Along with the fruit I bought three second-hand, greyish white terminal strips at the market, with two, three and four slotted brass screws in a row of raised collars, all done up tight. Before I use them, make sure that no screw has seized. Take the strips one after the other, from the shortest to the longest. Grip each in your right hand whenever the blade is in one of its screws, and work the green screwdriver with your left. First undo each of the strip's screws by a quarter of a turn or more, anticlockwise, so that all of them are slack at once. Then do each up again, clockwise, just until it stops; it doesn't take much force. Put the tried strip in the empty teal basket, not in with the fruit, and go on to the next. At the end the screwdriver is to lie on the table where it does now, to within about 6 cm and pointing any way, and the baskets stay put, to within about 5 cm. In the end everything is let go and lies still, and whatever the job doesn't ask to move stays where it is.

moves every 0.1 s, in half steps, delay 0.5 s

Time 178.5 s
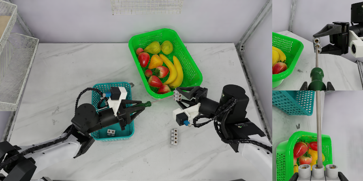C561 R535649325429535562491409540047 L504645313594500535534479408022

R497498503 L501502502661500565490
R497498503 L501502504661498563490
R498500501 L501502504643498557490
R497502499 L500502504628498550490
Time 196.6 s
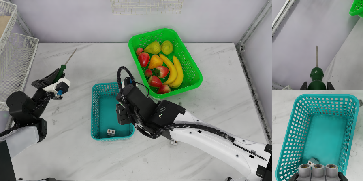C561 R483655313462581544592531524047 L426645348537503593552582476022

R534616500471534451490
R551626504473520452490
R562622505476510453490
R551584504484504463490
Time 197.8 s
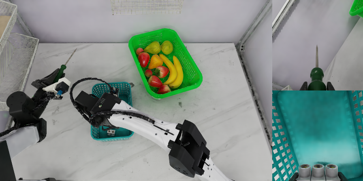C561 R471681314497596527598507482047 L426645348537503593552582476022

R545564496492500479490
R545562494492500478490
R545560494492500478490
R541552495492500479490
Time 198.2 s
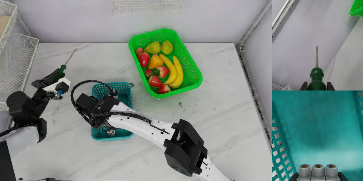C561 R470685314498596526598507482047 L426645348537503593552582476022

R543548495492500479490
R545546494492500479490
R547546493492500478490
R548544492492500478490
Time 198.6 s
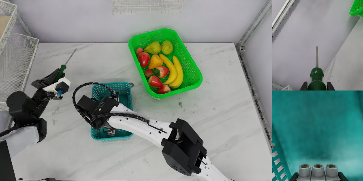C561 R471689314499597526598506482047 L426645348537503593552582476022

R546542491492500478490
R544538492492500479490
R534526494494498483490
R521510494496498489490
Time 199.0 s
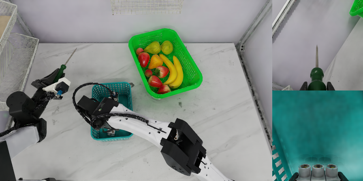C561 R470690314498596526598507482048 L426645348537503593552582477022

R514502497499498492490
R510502498
R506502500
R504502499
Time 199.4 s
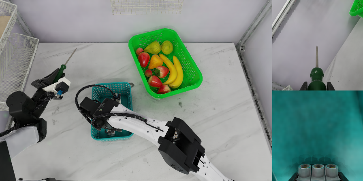C561 R474694314504597523598501481048 L426645348537503593552582477022

hold
hold
hold
R502502499498500501514
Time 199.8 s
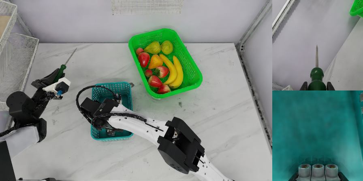C561 R475695314506597523598499481048 L426645348537503593552582477022

R500502500498500501512
R500502500500500500511
R494498502
R494498502
R494498502
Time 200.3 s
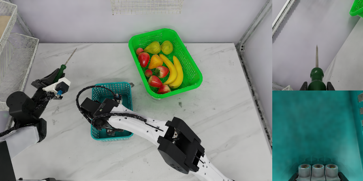C561 R475695314506597523598498482048 L426645348537503593552582477022

R496450500
R496402495502500506500
R495358487509500514500
R493330477515500524500
R497358475515500522500
R510366470515492522500
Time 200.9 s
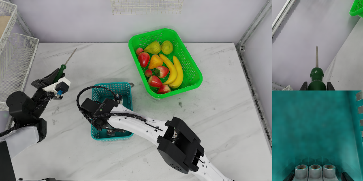C561 R476695313508597522598496482059 L426645348537503593552582477022

R521388464512482521500
R541422467504468511500
R541436478502456510500
R540452487497448510530
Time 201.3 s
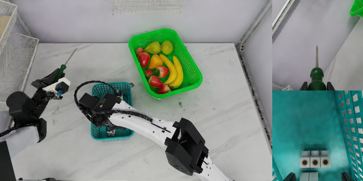C561 R477678312504597525598501482059 L426645348537503593552582477022

R545468489495444508530
R546474491495442508515
R543474488493438511500
R538472488495436515500
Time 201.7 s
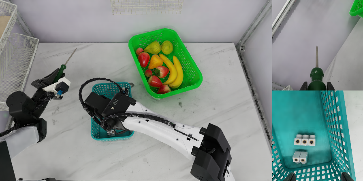C561 R485668306500596526600502493059 L426645348537503593552582477022

R538476488496434517500
R540478487499434520500
R538482488500434522500
R536484488502434523500
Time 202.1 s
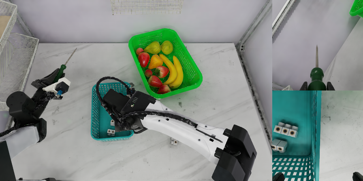C561 R498669305499598519598497517088 L426645348537503593552582477022

R535486491505434524500
R535492491507432525500
R535494491510432526500
R534496494513432529500
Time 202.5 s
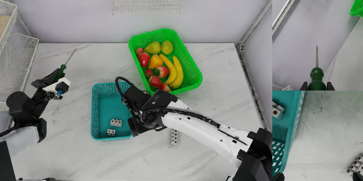C561 R508670303495599513591499541088 L426645348537503593552582477022

R534498494514432531500
R533500496518432532500
R533500496520432531500
R526500496523434532500
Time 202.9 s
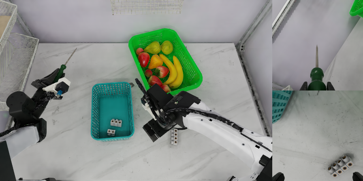C561 R520673301489599508577504564088 L426645348537503593552582477022

R516498498522440530500
R508496499521448528500
R493488503520460525500
R489486504517468523500
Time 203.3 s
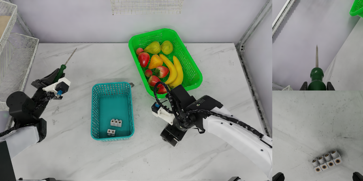C561 R534677298480598504554508584088 L426645348537503593552582477022

R489486504517472523500
R493488503515476522500
R494488500514478520500
R490486502514478520500
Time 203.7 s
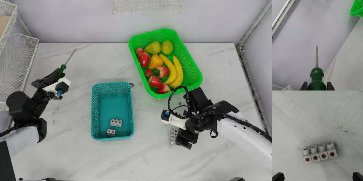C561 R541681297472596503534507594088 L426645348537503593552582477022

R490486502512480521500
R490486502512480519500
R488486502512484519500
R484484502511488517500
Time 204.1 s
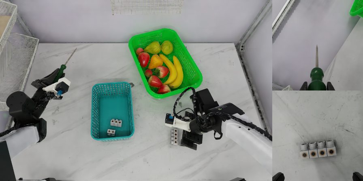C561 R543682297469595504524504597088 L426645348537503593552582477022

R481482501508490516500
R478480504508494516500
R478480504508496514500
R478480504506496515500
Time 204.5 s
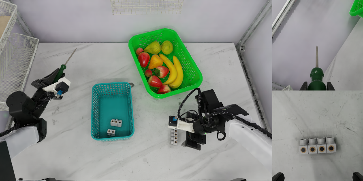C561 R545683297466594503518503598088 L426645348537503593552582477022

R478480504506496515500
R482482503505498513500
R486486503504498509500
R492492501502500506500
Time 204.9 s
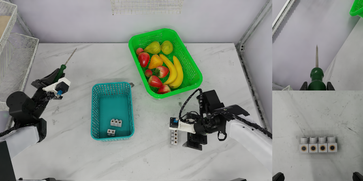C561 R546683296465594503515502599088 L426645348537503593552582477022

R496498501
hold
hold
hold
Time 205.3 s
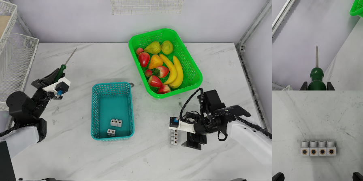C561 R544681297460592505514500599088 L426645348537503593552582477022

hold
R494524500
R487544500
R485552499
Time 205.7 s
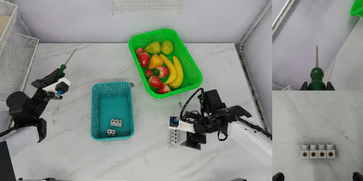C561 R543680297459591505513500599088 L426645348537503593552582477022

R484550502
R486540508
R488536509
R491532505
R493528505
R493526503
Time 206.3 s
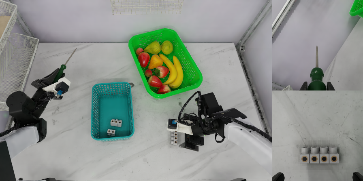C561 R542685296459591505513501599088 L426645348537503593552582477022

R494526502
R496528500
R496528500
R497524499
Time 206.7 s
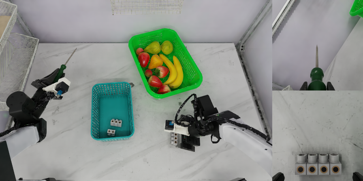C561 R540690297458591506513500599088 L426645348537503593552582477022

R499518498
R502514499
R503512497
R502512495498502494500
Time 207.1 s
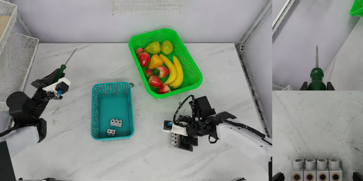C561 R539692298458590506513500599088 L426645348537503593552582477022

R502512495496502495500
R505512496496502495500
R506508498
R504504500
